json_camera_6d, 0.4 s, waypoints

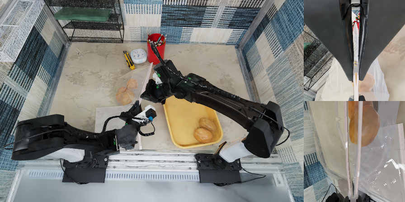R -35 -21 723, -69 18 70, 68 48 55, 7. L -63 11 728, 17 -85 51, 66 48 58, 2. Camera 832, 2 -46 -89
{"right": {"position": [-0.035, -0.021, 0.723], "rotation": [0.233, -0.859, 0.456, 0.681, 0.479, 0.554], "gripper": 0.007}, "left": {"position": [-0.063, 0.011, 0.728], "rotation": [0.729, -0.239, -0.641, 0.663, 0.478, 0.576], "gripper": 0.002}}

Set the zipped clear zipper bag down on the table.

{"right": {"position": [-0.035, -0.020, 0.725], "rotation": [0.238, -0.856, 0.459, 0.685, 0.483, 0.545], "gripper": 0.000}, "left": {"position": [-0.056, 0.009, 0.723], "rotation": [0.719, -0.223, -0.658, 0.669, 0.477, 0.570], "gripper": 0.000}}
